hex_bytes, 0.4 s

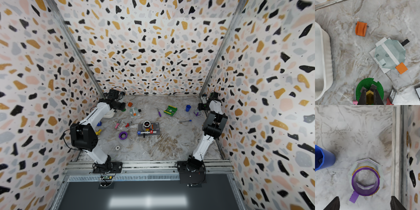R 432 784 614, -3 88 48, 100 0 5, 65. L -299 710 570, 8 83 55, 97 7 -25, 10. Camera 898, 1 77 64, 100 -1 0

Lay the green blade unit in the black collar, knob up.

8008008008008008004F17EEA4180C6C486B933FFF
